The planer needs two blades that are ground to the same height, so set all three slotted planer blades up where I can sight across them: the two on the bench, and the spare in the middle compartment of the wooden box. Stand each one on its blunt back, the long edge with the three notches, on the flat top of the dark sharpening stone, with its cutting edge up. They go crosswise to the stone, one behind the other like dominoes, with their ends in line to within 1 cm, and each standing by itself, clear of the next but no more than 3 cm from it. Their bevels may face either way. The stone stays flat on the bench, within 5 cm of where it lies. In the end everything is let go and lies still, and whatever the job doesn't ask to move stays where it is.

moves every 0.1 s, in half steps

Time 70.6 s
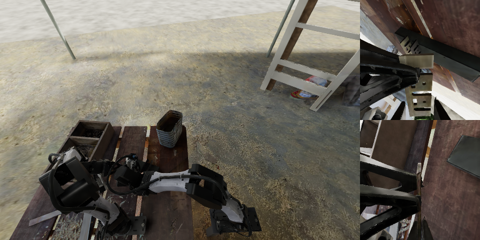C549 R423691319432561541573564525004 L423686329573560533432558544033

L501502498500500500510
hold
hold
hold
L494494499
L488486498
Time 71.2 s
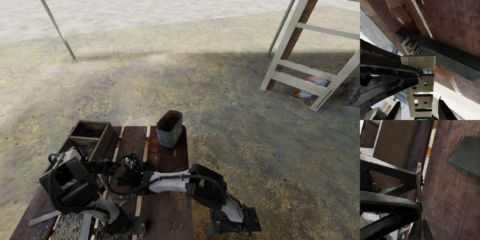C549 R423691319432561541572564525003 L424685329573560533432559543038

L471470499
L455460504
R511498501497502494497 L454464505504504505500
R519494503491506491497 L460474504503504504500
R533482506483510484497 L474492502
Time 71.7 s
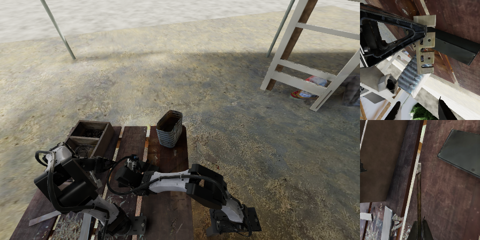C549 R427695318438568539578558522003 L418676329572560534431559543038

R536454514480514487497 L483502502
R534424520476518490497 L490508502
R535402523477520492497 L490508502
R536398521474522493497 L490508502
R537402520474522493497 L490506502
